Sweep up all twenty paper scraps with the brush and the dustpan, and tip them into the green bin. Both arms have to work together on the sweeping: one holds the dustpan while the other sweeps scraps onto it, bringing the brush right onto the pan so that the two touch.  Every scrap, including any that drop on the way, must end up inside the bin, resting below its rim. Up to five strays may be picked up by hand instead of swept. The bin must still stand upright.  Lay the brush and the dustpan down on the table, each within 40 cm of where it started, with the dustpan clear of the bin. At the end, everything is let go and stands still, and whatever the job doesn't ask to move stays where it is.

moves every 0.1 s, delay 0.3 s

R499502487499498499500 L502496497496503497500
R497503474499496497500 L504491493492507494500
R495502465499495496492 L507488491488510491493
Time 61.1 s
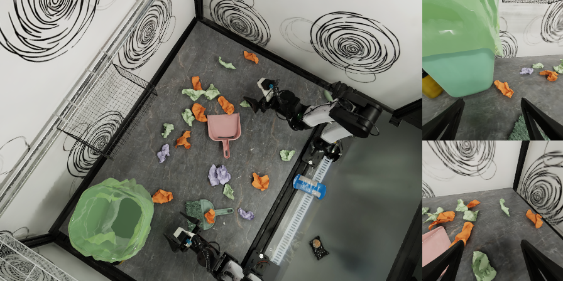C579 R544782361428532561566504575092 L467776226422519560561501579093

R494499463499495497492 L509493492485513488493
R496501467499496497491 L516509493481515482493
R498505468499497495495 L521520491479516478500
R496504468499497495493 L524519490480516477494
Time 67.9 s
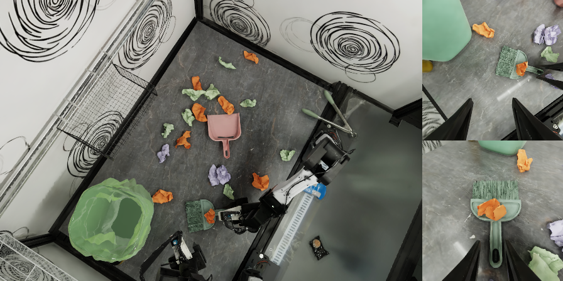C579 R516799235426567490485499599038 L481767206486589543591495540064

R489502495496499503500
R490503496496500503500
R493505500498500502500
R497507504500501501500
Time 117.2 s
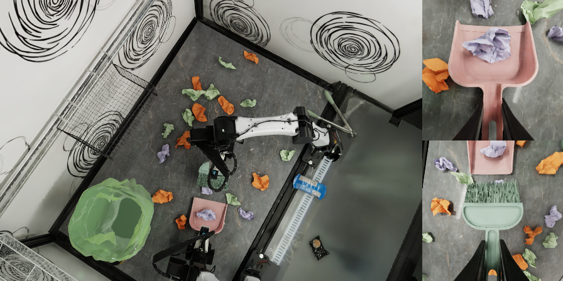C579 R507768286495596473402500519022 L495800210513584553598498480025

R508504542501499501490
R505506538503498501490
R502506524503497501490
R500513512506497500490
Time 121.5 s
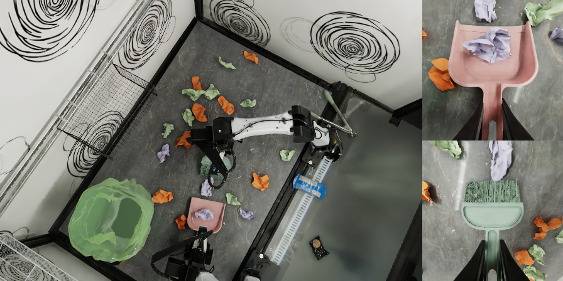C579 R508781293498599488402500521022 L493799210512584553598498481025

R498499461 L502502501
R498497463501502499490 L502501501
R497496465 L501501500
R496498466498501500490
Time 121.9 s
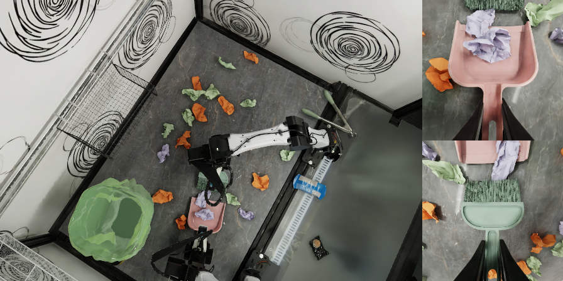C579 R506782280498599488402500521022 L493799210513584552598497481025

R494501466494501500490
R495505468492501500490
R495508467491501500490
R498497481492500502490 L501500502502501499490
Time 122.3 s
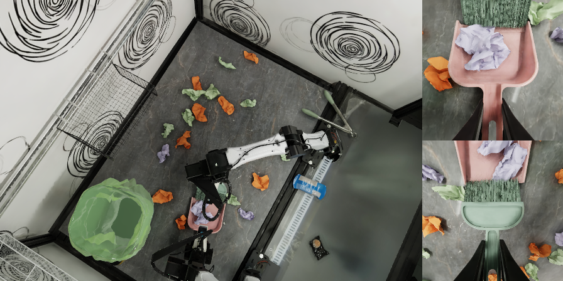C579 R504781269498599488402500521022 L493800210513585552598497482025

R500485495493499503490 L502500502
R505477511493498502490 L502500502
R509469520493498502490 L502499501503501499490
R512463527492498502490 L502499501503501499490
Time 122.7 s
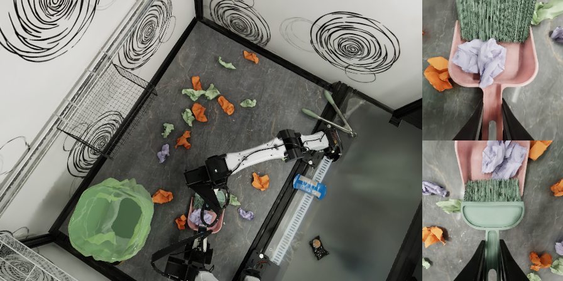C579 R503782263497599483402501522022 L493800210513585552598497481025

R512460529491497504490 L502499501504501499490
R512462527492496504490 L501500501504501500490
R512467523492496504490 L501500500503501500490
R510474515493496503490 L501500500503500500490
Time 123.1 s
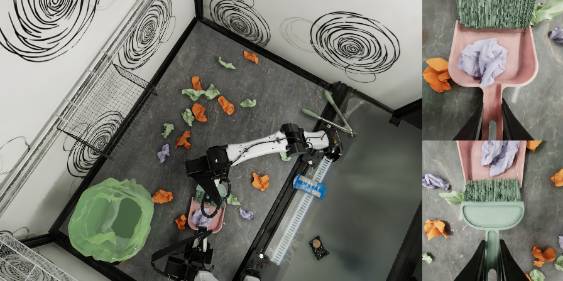C579 R505779271498598480403503524022 L493800210514584552598496481025

R510478512494495503490
R508478509495496503490 L502500500503500499490
R508478508495496503490 L502500500503500499490
R508477505495496503490 L502500500503500499490
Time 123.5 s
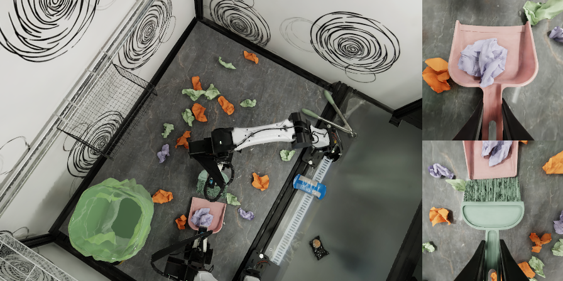C579 R507774280497597476403503525022 L493800210514584552598496480025

R508478505495497503490 L502499500
R507479504495497503490 L502499500
R505482502496497504490 L503499500
R502486500498497504490 L504500500502500500490
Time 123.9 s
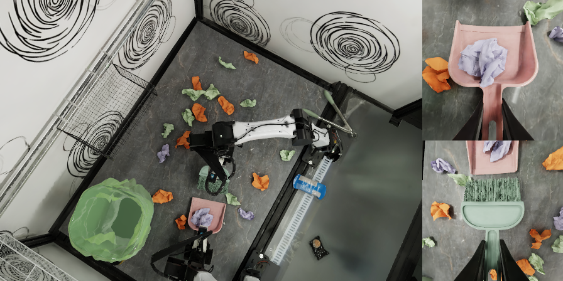C579 R508772284497597474403504523022 L493800210514584553598496480025

R501488498499497504490 L504500500
R500487498499497504490 L504500500
R500487498499498504490 L505500500
R500487498499498504490 L505500500
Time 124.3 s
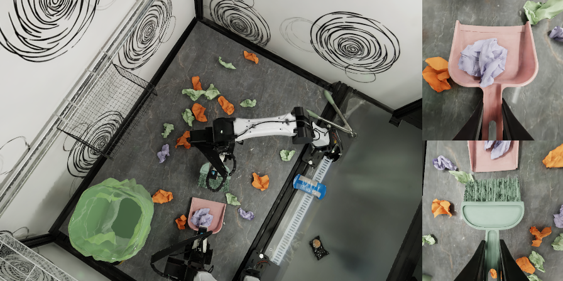C579 R508772286498596473403504523022 L493800210514584553598496480025

R500487498499498504490 L504500500
R500487499499498504490 L503499500
R500487499499498504490 L503499500
R500487499499498504490 L503499500
R500487499499498504490 L503499500
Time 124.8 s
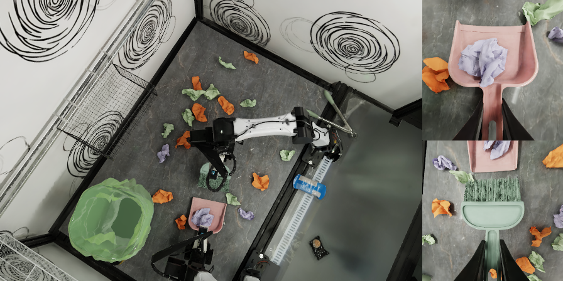C579 R508772286498596473403504523022 L494800210514583553598496480025

R500487499499499504490 L503499500
R500487498498499504490 L502499500
R500487498499499503490
R500487498499499503490
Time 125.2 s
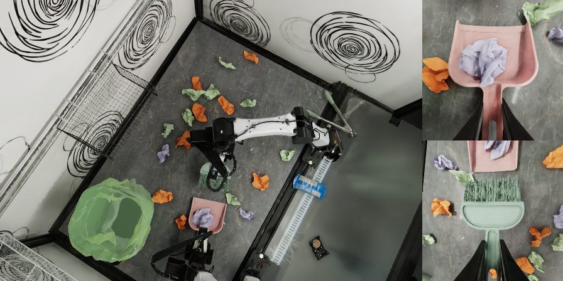C579 R508772286498596473403504522022 L494800210515583553598496480025

R500487498498499503490
R500487499498499503490
R505486509499500504490 L498485500506501500490
R511486519500501504490 L496470500511501500490
R518483530501502505490 L496460504515501499490
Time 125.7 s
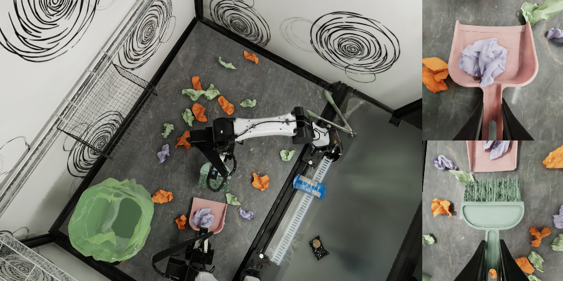C579 R508772286498596473403504522022 L495800210514583554598496480025

R519480536501502506490 L498456511517503499490
R519481537502502506490 L503465524514505498490
R519486536502502504490 L506475533510506498490
R521491536502502502490 L505486541505506499490
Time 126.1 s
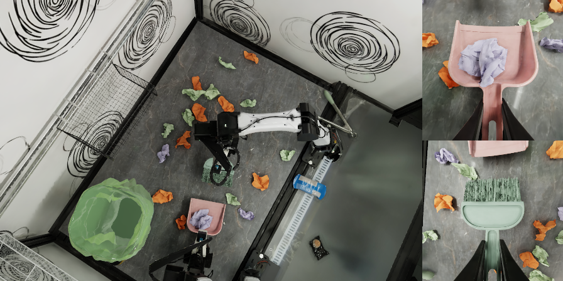C579 R513771292497596474403504525022 L493793210513578561598499481025

R522494536503502501490 L503492545501506500490
R523494536503501500490 L498495546500504501490
R524493535503501500490 L494496546499502502490
R524492535503501501490 L492498547499501502490
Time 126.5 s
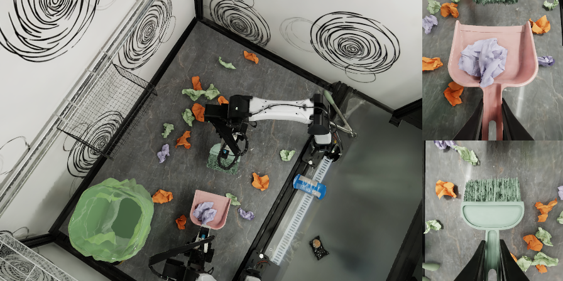C579 R519768305495597475405503531022 L496788218520572566596498473025

R526493534503502500490 L492499547499501502490
R526493534503502500490 L491498547498501503490
R526494533503502500490 L490498548498501505490
R527496533502502500490 L490497549498501505490
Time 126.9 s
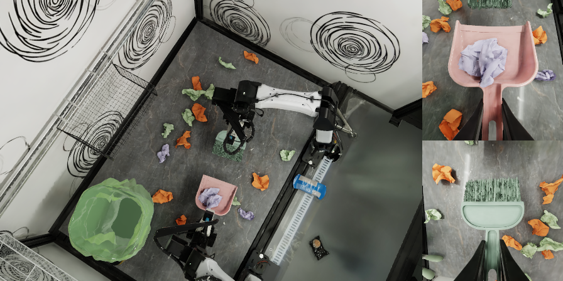C579 R526768318494597478407502536022 L499786232526571565594498465025

R528496533502502500490 L491498549499501505490
R527495533503502500490 L491498549499501505490
R527495532503502500490 L492498550499501506490
R528496532503501499490 L493498551499501506490
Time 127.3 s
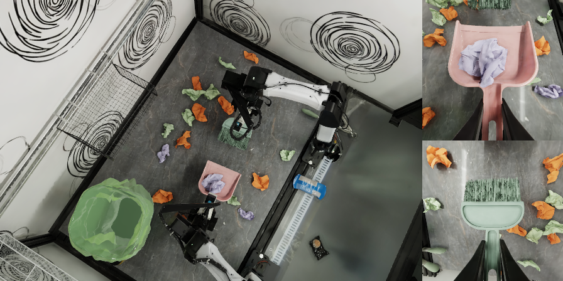C579 R533767330493598480409502542022 L501786246530572563591497459025

R529496532503501499490 L494498551499502506490
R529496532503501498490 L495499551499502505490
R529496531503501498490 L496499550499502505490
R528496532503501499490 L498499550499502505490
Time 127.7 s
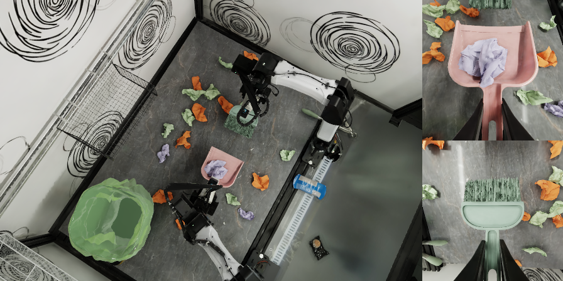C579 R540767342491598483412500547022 L502785260533572560589498454025

R528496533503502500490 L499499549498502505490
R526497534503502500490 L499500549498502504490
R523499535503502501490 L499500548498503504490
R520500536502502502490 L500501546498503504490
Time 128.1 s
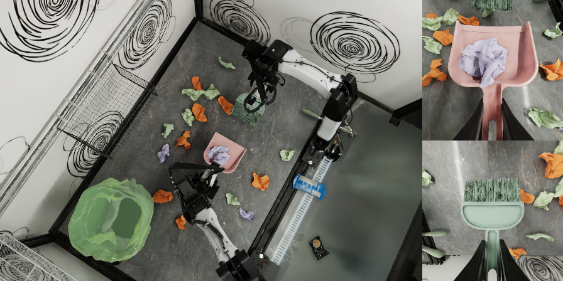C579 R548767354491599486415500552022 L503784275536573558586499448025

R519502537502502502490 L502501546498503504490
R520503537500501500490 L503509540496502505490
R523503535499500498490 L502516535494501506490
R523505531498498496490 L500530524491499509490
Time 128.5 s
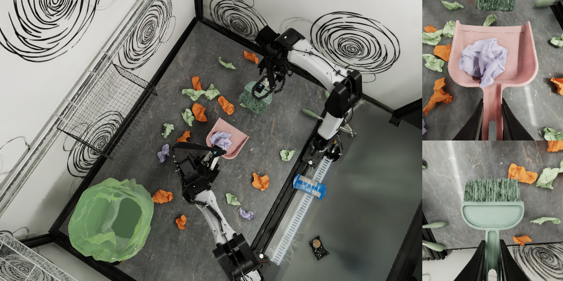C579 R556767366489599489419498558022 L505783290539573556582500443025

R524507526496496493490 L498539517489498511490
R515513512499496493490 L496541511490497511490
R506518500502496495490 L494538510493497510490
R499523489504497496490 L492524509496497509490
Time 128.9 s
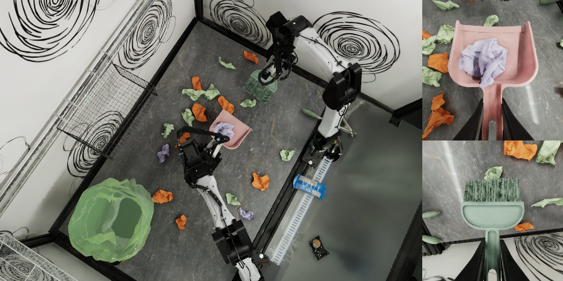C579 R563769378489599490421498562022 L507788299539576551580499440025

R492523487505497497490 L491512511499497508490
R483511484507499499490 L492505512501497507490
R478503480507500501490 L493503512502498506490
R475498473505501501490 L494503512502498506490
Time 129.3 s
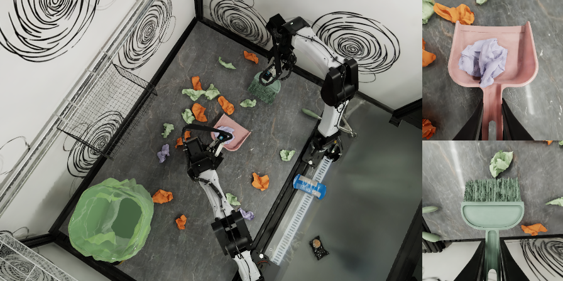C579 R566777378496599488420504559022 L508798298536582544580496440025

R474495469504502502490 L494503512502498506490
R475495468503503501490 L494503512502498505490
R476496467502504501490 L494503512502498505490
R476496467502504501490 L495503512502498505490
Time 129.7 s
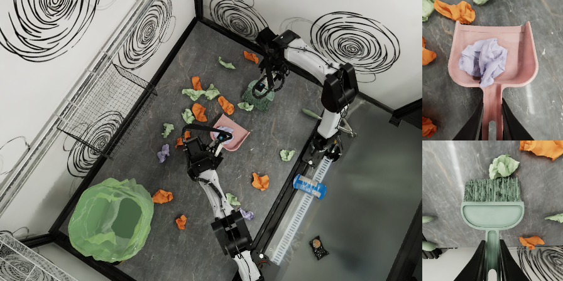C579 R559780370497600492418502557022 L507798298535583543581497441025

R476496467502504501490 L494503511502498505490
R476493468502504501490 L495503511502498505490
R476490470502504502490 L495503511502498505490
R478494473501504501490 L495503511502498505490
